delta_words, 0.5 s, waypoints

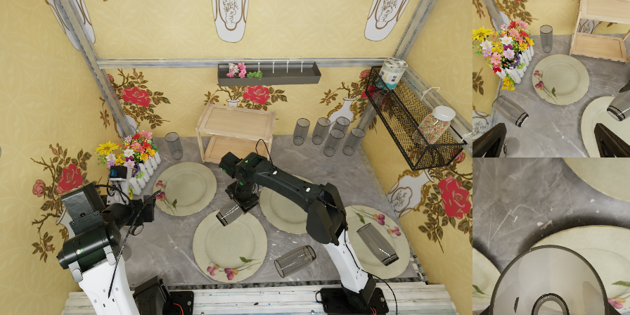R 1 792 426, -15 99 -2, 64 9 -77, 65. L -280 565 325, 2 61 79, 100 -1 -2, 91. Camera 887, -1 77 64, 100 1 0

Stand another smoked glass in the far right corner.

R right 160 up 50 away 138 tipaway 31 ccw 11 tipright 22 close 41 L right 0
